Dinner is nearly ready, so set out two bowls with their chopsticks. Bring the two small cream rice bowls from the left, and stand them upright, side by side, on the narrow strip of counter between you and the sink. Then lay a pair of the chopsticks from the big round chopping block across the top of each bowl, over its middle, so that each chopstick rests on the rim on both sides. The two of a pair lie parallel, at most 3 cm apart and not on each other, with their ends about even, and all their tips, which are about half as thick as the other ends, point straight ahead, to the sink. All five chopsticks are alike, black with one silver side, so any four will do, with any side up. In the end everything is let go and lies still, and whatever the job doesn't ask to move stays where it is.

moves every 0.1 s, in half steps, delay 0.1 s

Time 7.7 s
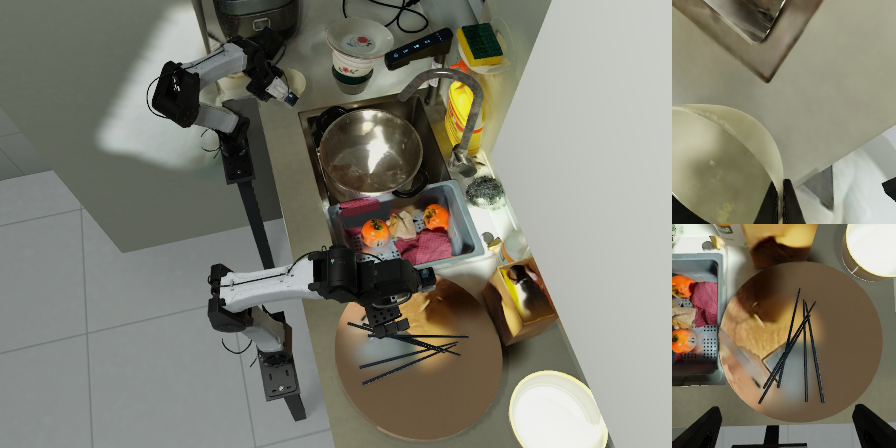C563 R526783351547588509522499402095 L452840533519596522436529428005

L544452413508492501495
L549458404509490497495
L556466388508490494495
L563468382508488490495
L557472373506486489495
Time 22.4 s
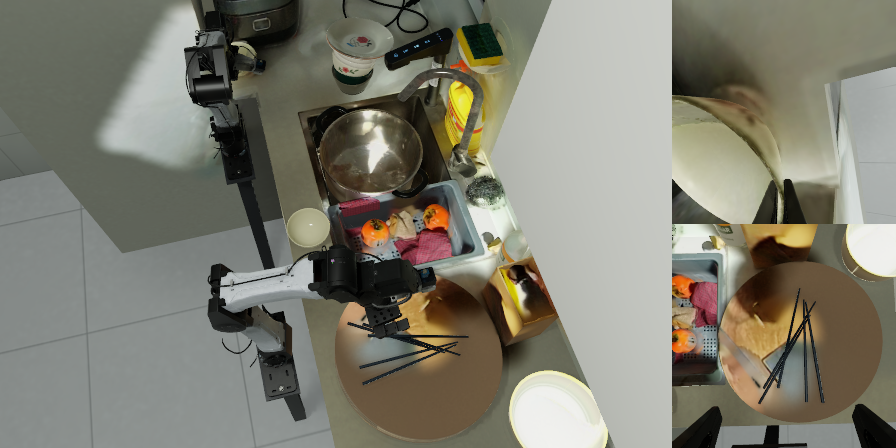C563 R526783351547588509522499402095 L417846561504593537488538408006

L498500499500500500494
L498500499500500500494
L501492492496500501494
L503484486
L506466481494500500494
L511448478
L526432479497498503494
L537420483
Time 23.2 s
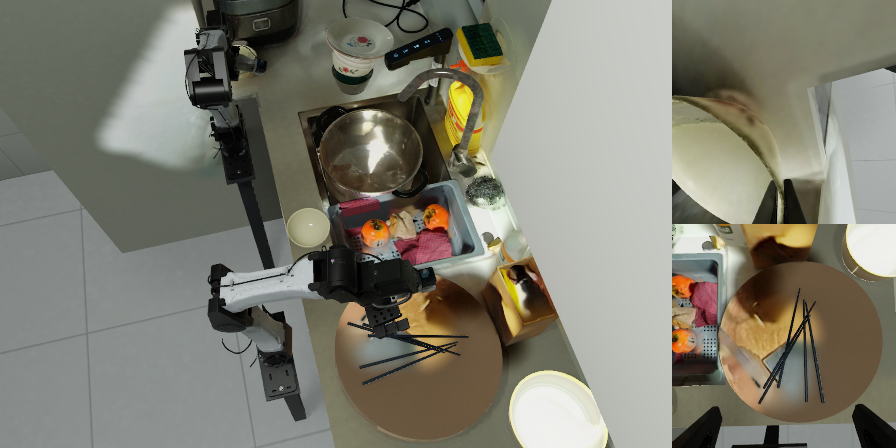C563 R526783351547588509522499402095 L419844557505594532488533406006

L560420484509498505494
L572426480511498504494
L595444468510506501494
L605454463511510499494
L611462446511518499494
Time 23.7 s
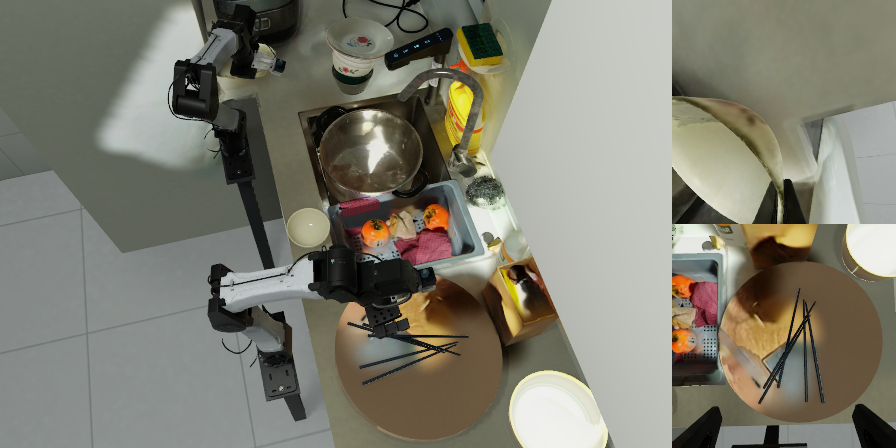C563 R526783351547588509522499402095 L436835550506595532477532408006

L613464432511522497494
L602464414512522496494
L592464400513522494494
L575466388511522491494
L565466380512522489494
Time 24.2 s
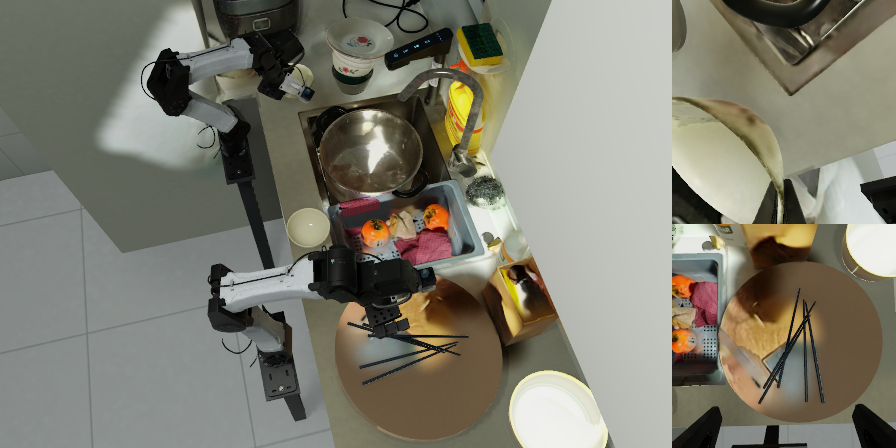C563 R526783351547588509522499402095 L459834528513595529449531420006

L554466375511520487494
L549468371509520486494
L538470367507518485494
L528472364504518487494
L507472363503516486494
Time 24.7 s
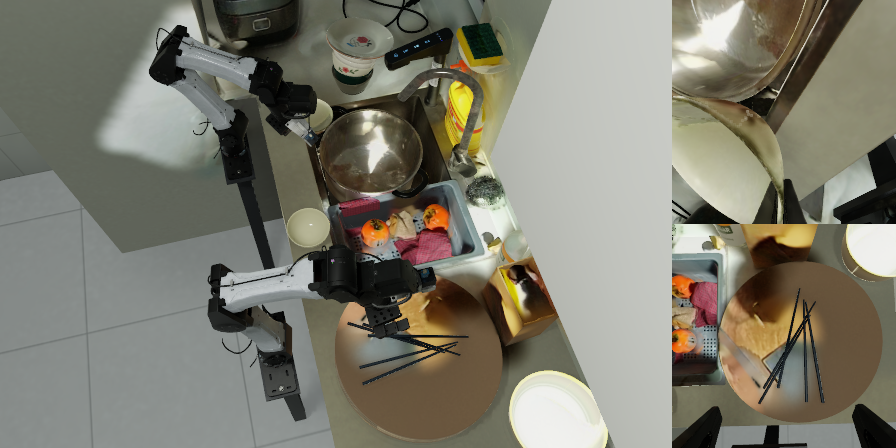C563 R526783351547588509522499402095 L468833496522594524426533441006

L494472365503516486494
L478476377501506484494
L466480387501496485494
L466494405497488484494
L471508415497482484494
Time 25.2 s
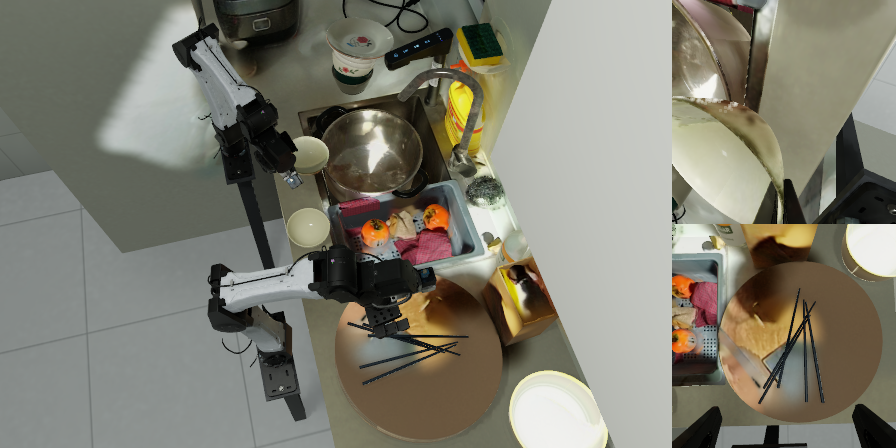C563 R526783351547588509522499402095 L462833466527594519416533457006

L485526438495482484494
L498536449495484484494
L509536465493486483494
L512540483496490486494
L511530497500494487494
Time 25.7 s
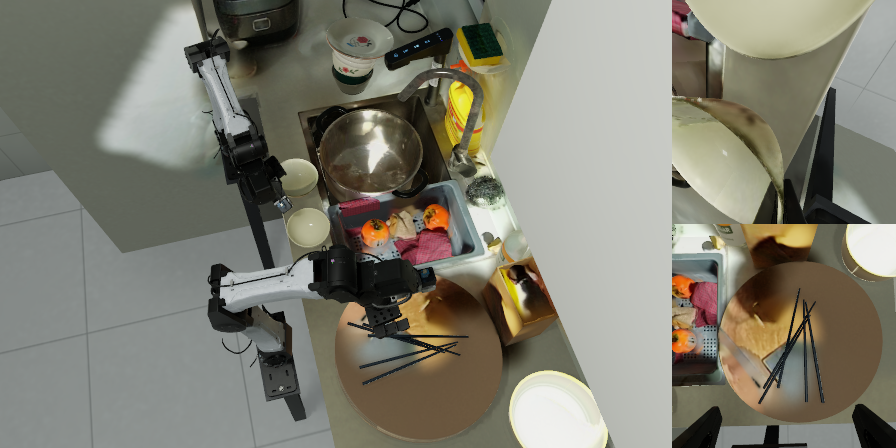C563 R526783351547588509522499402095 L456842455528594520419534452006

L514520503502496488494
L513510500501498492494
L510508501
L507506498
L504504499
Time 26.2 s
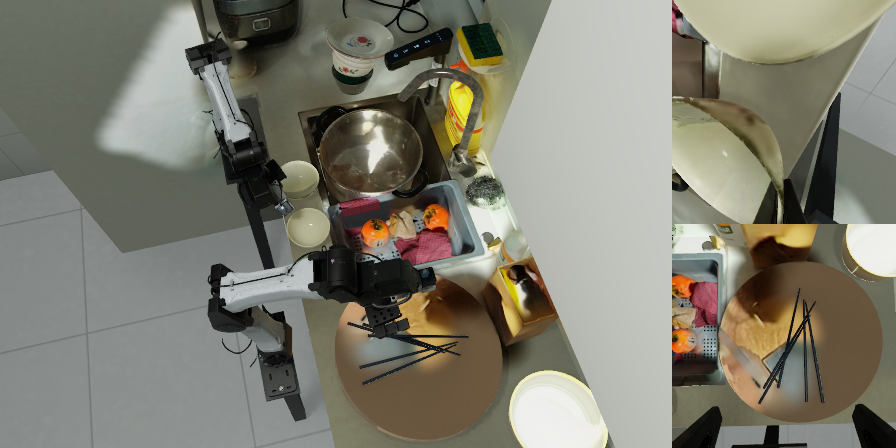C563 R526783351547588509522499402095 L457845455532593521422538451006

L503504499
L503504499
L504504499
L504504499
L504504499
L503504499
L503504499
L503504499
L503504499
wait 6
R504510495500500500460 L498502499502500501528
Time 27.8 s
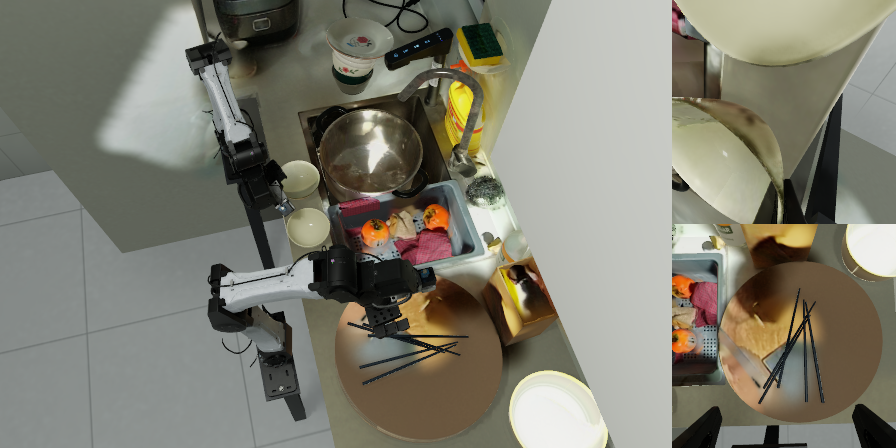C563 R526783351547588509522499402095 L457845455532592521422539451006

R508520490500500500460 L498502499500500500528
R509544480497496503460 L500498500500500500521
R509558472494494506460 L501494504
R511572461488490511469 L496478507504500499500
R512580458485486512488 L490464511509500499500
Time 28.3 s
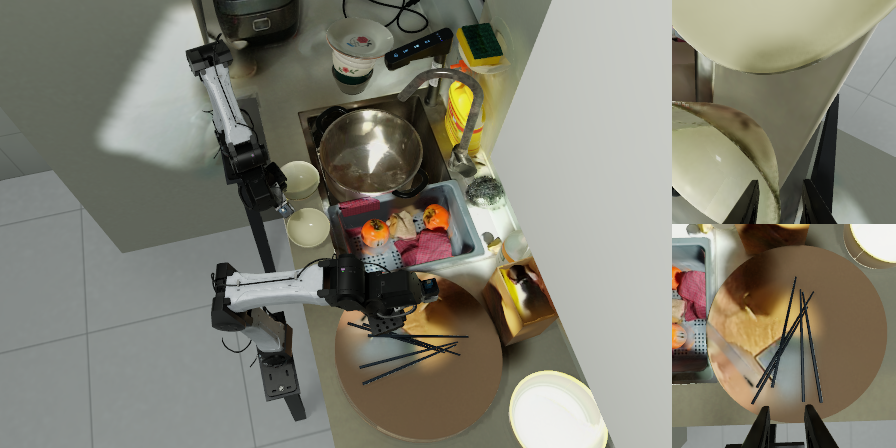C563 R526791347541591507521498402021 L457847454531593520421537450032

R516590453482484515500 L482436515511500499500
R518600447479484518500 L479410512509500499500
R520600446477482518500 L484382524
R518598445477482518500 L485364544503496499500
R516586453481484513500 L505370586494486504500
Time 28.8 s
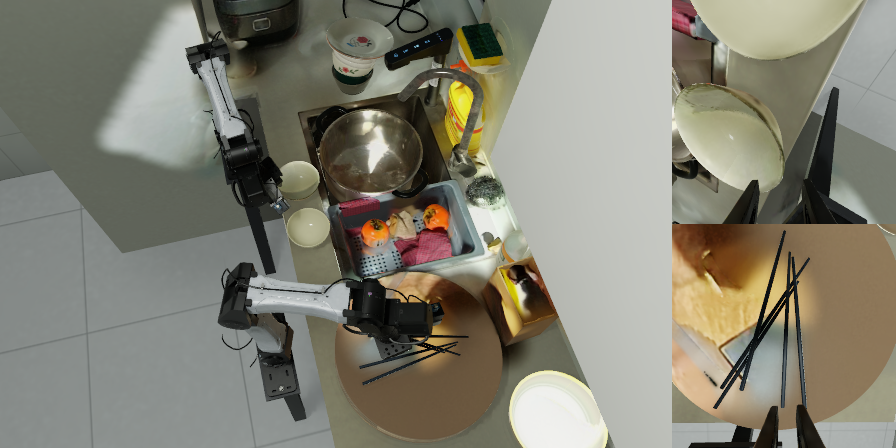C563 R528811339528596502529493405015 L454836454530593521421537451032

R514576458485488508500 L523386620487476508500
R507558466490490505500 L540416652481468513500
R503544473494494504500 L541438657476470515500
R501526484495494503500 L529454655474474515500
R499516491 L515462651472482514500
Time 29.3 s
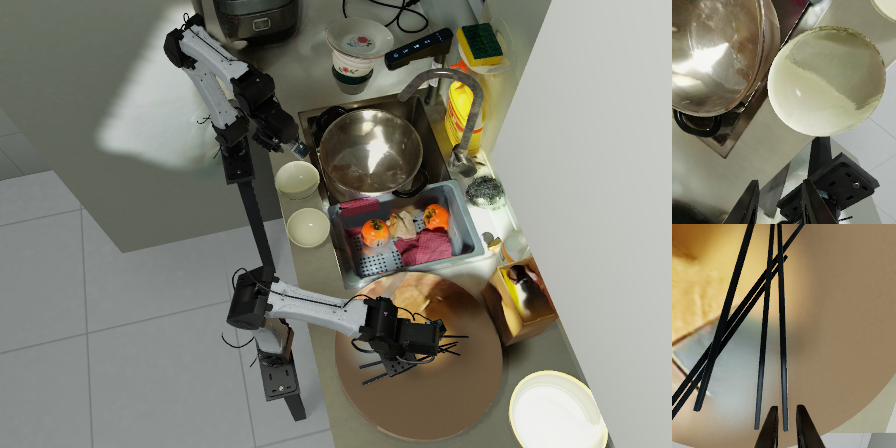C563 R529823332522597497534489407015 L463819478522597513439524425032

R497510495 L500466645470488509500
R495508496 L495464642468492502500
R493508496 L489464627472498497500
R492508497 L488468612476504496500
R492508497 L488474587482512496500
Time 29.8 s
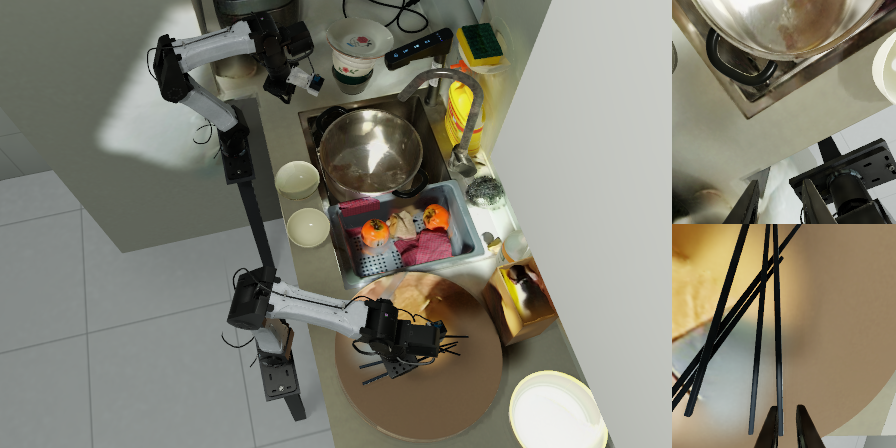C563 R530824332523597496535488407015 L464816514514599501467506406032

R492508497 L487474571487516494500
R492508497 L489474547494518494500
R492508497 L489476532497516495500
R492508497 L492478510499516496500
R492508497 L494480498499512497500
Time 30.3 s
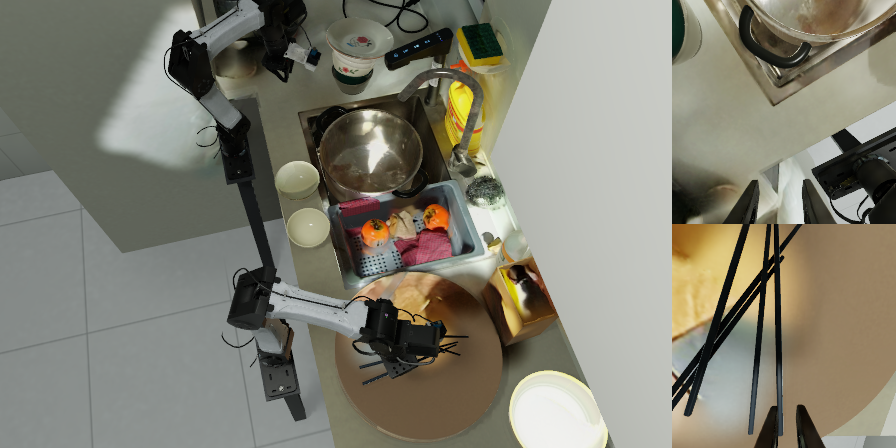C563 R530824332523597496536488408015 L462815529514599495466500406032

R494506498 L496480492499508497500
R496504499 L496480492499506497500
L496480492
L496480492
L496480492
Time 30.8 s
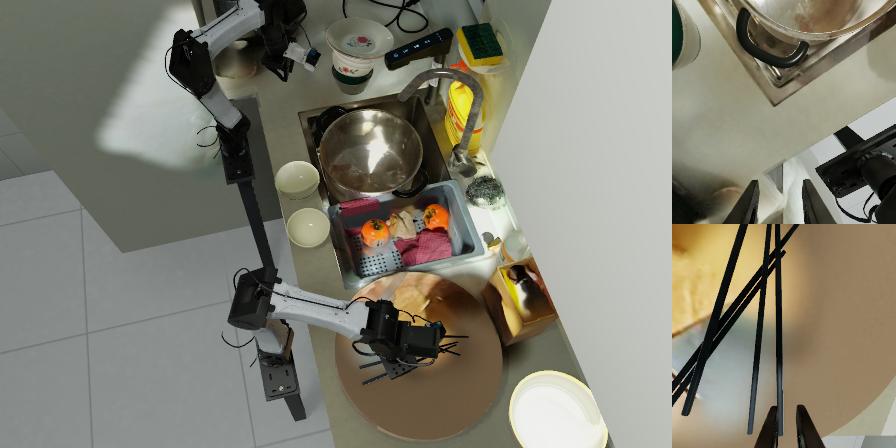C563 R529825332522597496537488408015 L462815530514599494463500407032

L496480492
L496480492
L496484492
L494488492
L496490494
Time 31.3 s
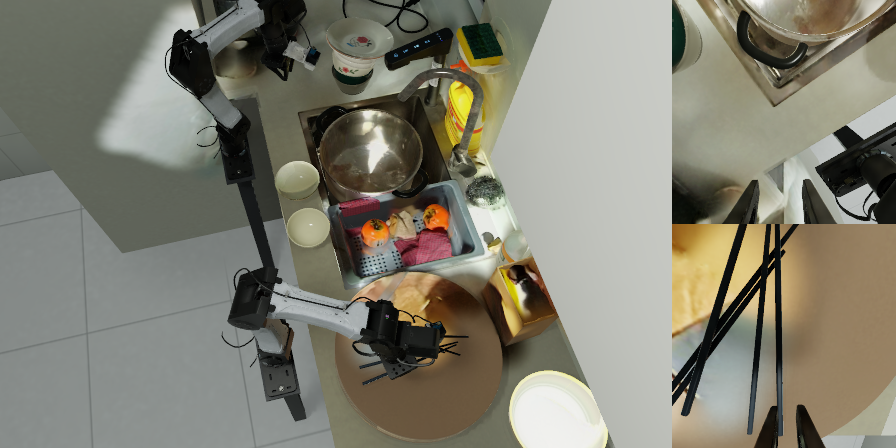C563 R529825332522597496536488408015 L462813529515599494462500407032

L497490495
L497490497
L497490497
L499492497
L499492497
L499492497
L499492497
L499492497
L499492497
L499492497
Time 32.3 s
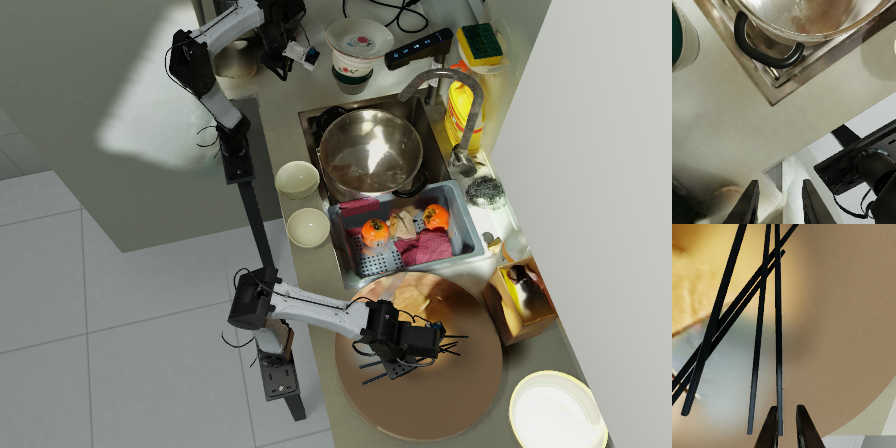C563 R529825332522597496536488408015 L462813529514599493462499408032

L499496497
L499496497
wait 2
R498510499503502505500
R499522497503502509500
R497542497503502516500
R495552496504500520500
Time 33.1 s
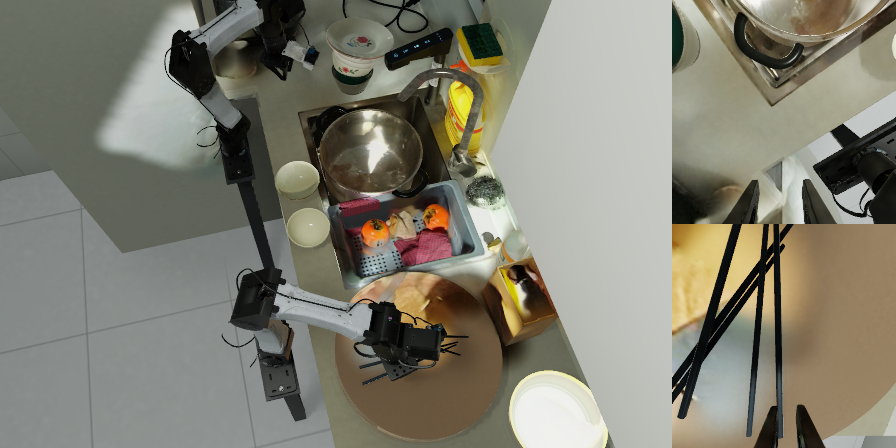C563 R529827331519598497536490407015 L462812529515599493462500408032

R494556498505500523500
R496554499506500521500
R496542499505500516500
R497532501502498513500
R500520500502498507500
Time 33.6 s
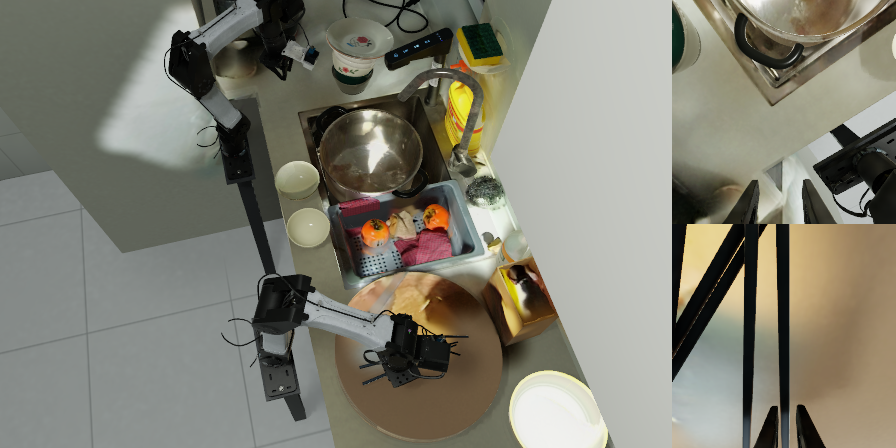C563 R527838331503600500536499407015 L461812529515599494462500408032

R499514502
R501506503
hold
hold
hold
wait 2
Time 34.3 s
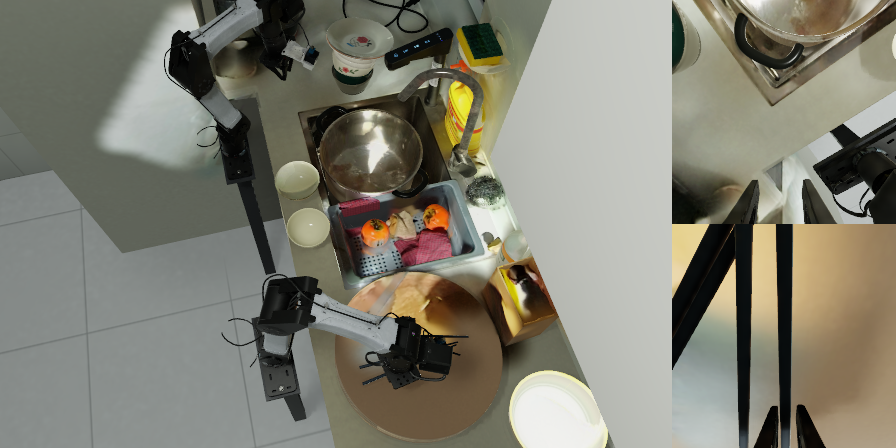C563 R527840331501600500537500407015 L461812529515599494462500408032

R502502501500500500495
R502502501500500500495
R502502501500500500495
R500502500499500502495
R500502500499500502495
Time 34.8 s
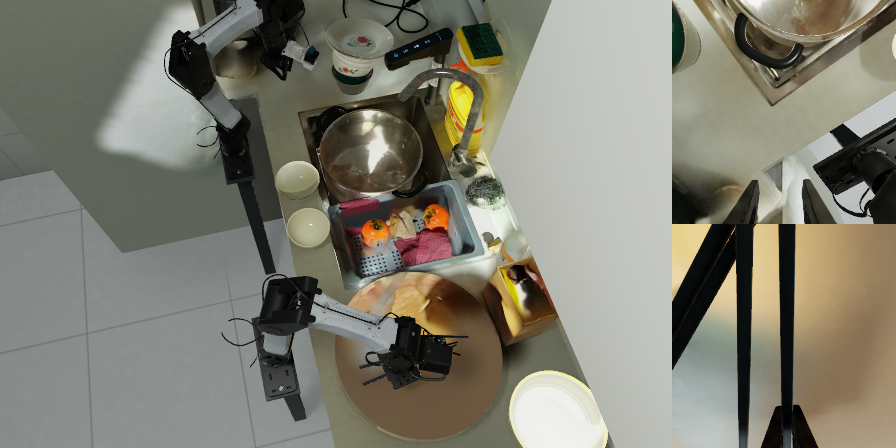C563 R527840331501600500537500407008 L461812529515599494462500408032

R499502502499500502495
R499502502501500503495
R499502502501500503495
R500496500500500500507
R502492501499500497500
R500480500498500493500
R499468502497500491500
